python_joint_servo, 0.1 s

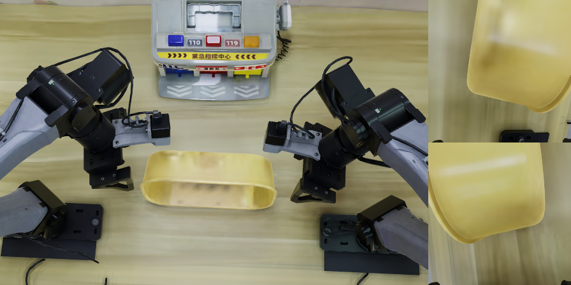R joints 31 63 49 -75 -31 -46, 86 -150 133, -26 45 -85, 93 -12 -35, 86. L joints -39 67 56 -78 25 38, 92 150 143, -25 -33 -91, -93 -18 32, 86. Camera -87 -10 1053, 24 1 -97, 4 -100 0
right.servo_j([0.548, 1.101, 0.860, -1.304, -0.539, -0.799])
right.gripper.move(0.086)
left.servo_j([-0.681, 1.166, 0.978, -1.358, 0.442, 0.659])
left.gripper.move(0.086)

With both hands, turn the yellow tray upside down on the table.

right.servo_j([0.531, 1.289, 0.984, -1.358, -0.671, -1.070])
right.gripper.move(0.090)
left.servo_j([-0.662, 1.352, 1.103, -1.436, 0.571, 0.940])
left.gripper.move(0.090)
